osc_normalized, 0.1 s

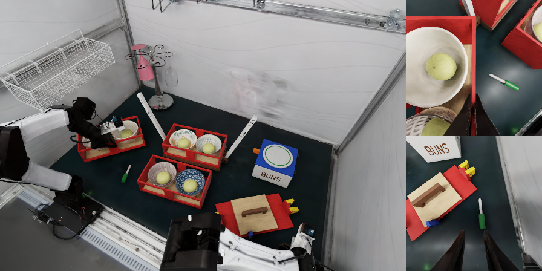R 155 -446 92, 63 3 -78, -3 -100 -6, 35. L 244 312 102, 36 -34 -87, -67 -74 1, 5. Camera -134 -299 817, 61 30 -73, 44 -90 0

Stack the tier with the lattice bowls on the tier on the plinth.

[-0.007, -0.017, -0.030, -0.016, -0.040, -0.003, 0.21, 0.000, 0.000, 0.000, 0.000, 0.000, 0.000, 1.00]
